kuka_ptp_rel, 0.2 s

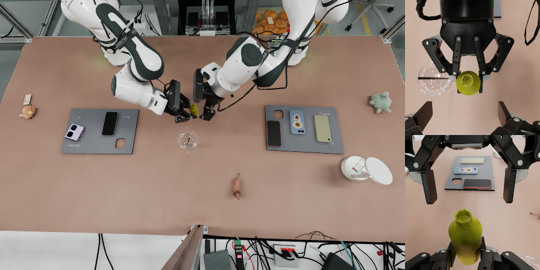R joints 10 20 29 -116 66 148 -109, 483 -23 225, -2 77 -64, 100 2 0, 36. L joints -27 17 -18 -105 -19 140 59, 486 13 277, 1 -42 -91, -100 -2 0, 89. Camera 885 49 1048, -34 -3 -94, -3 100 -3

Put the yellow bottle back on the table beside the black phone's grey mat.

R: PTP_REL {A1 -3.78, A2 -3.66, A3 -1.31, A4 -3.93, A5 0.61, A6 -4.01, A7 -2.91}
R: GRIP(0.0)
L: PTP_REL {A1 1.34, A2 -2.64, A3 -0.01, A4 -1.26, A5 -0.97, A6 -1.67, A7 1.37}
